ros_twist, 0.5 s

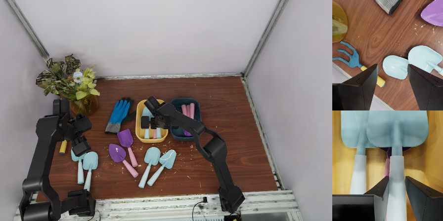R 378 -4 41, 25 14 -96, 4 -99 -13, 17. L 268 338 175, 30 4 -95, -80 -53 -27, 37. Camera -111 -21 967, 53 -3 -84, -3 -100 1

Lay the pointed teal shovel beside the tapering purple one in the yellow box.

right_twist: {linear: {x: -0.001, y: -0.002, z: -0.005}, angular: {x: 0.01, y: 0.00, z: 0.01}}
right_gripper: {position: 0.035}
left_twist: {linear: {x: 0.000, y: 0.000, z: 0.000}, angular: {x: 0.00, y: 0.00, z: 0.00}}
left_gripper: {position: 0.037}
